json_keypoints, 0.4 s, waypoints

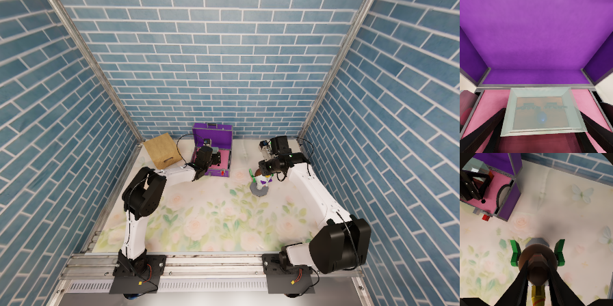R 363 -231 193, 49 17 -85, 33 -94 1, 28. L 533 40 94, 88 -13 -47, -11 -99 7, 90. Camera -54 -58 801, 64 -1 -77, -1 -100 1
{"right": {"points": [303.3, -251.1, 295.2, 354.7, -208.3, 192.7, 370.5, -253.6, 192.9]}, "left": {"points": [427.7, 56.1, 149.4, 526.8, -13.9, 97.6, 538.6, 94.9, 89.4]}}

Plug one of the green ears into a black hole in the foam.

{"right": {"points": [303.3, -251.2, 295.1, 356.6, -213.5, 192.7, 368.8, -248.8, 192.9]}, "left": {"points": [389.4, 50.7, 211.4, 489.5, -23.7, 167.5, 501.9, 85.4, 151.2]}}
